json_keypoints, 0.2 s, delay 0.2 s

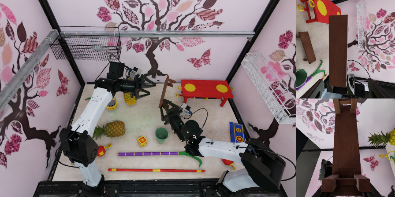R 328 -19 292, 85 48 21, 11 23 -97, 48. L 382 47 344, 14 -93 -33, -12 -34 93, 73. Camera -118 65 880, 63 -1 -77, -1 -100 0
{"right": {"points": [225.9, -77.0, 267.1, 324.3, -26.5, 324.6, 331.5, -11.1, 259.2]}, "left": {"points": [364.8, 158.7, 382.8, 376.2, 30.6, 387.0, 387.0, 62.5, 300.2]}}

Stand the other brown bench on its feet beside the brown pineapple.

{"right": {"points": [215.9, -73.8, 278.0, 307.1, -19.6, 340.6, 314.6, -0.7, 287.9]}, "left": {"points": [366.5, 157.1, 384.9, 376.4, 28.8, 390.6, 388.5, 60.1, 303.0]}}
